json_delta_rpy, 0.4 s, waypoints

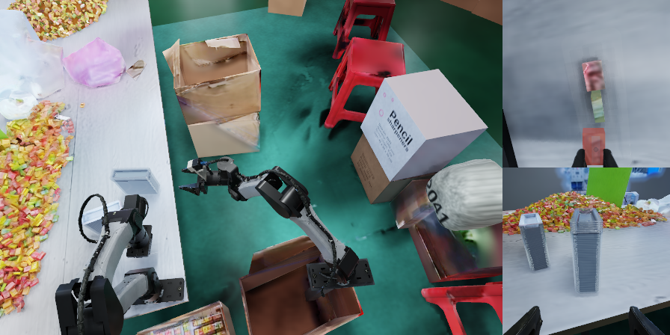R 368 207 99, 9 100 -3, 100 -9 -2, 70. L 133 339 55, -4 14 -99, 100 -1 -4, 15. Camera -146 -20 990, 52 -3 -86, -9 -100 -2

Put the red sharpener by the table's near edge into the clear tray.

{"right": {"position": {"x": 0.0, "y": 0.0, "z": -0.1}, "grip": 0.76}, "left": {"position": {"x": 14.0, "y": -25.1, "z": 2.0}, "rotation": {"roll": 1.9, "pitch": -1.8, "yaw": 9.7}, "grip": 0.09}}
